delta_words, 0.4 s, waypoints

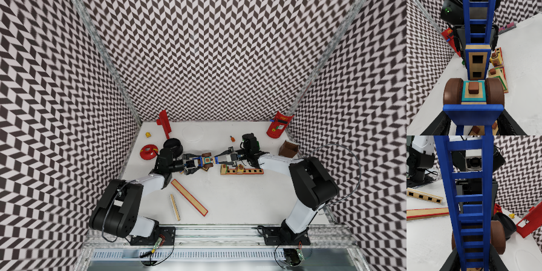R 67 638 355, -98 14 -14, -19 -50 85, 31. L -21 647 349, 94 18 28, 16 49 -86, 52. Camera 797, -1 78 63, 100 1 0

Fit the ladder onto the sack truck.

R right 6 down 4 away 11 cw 2 tipright 2 close 31 L right 0 close 41
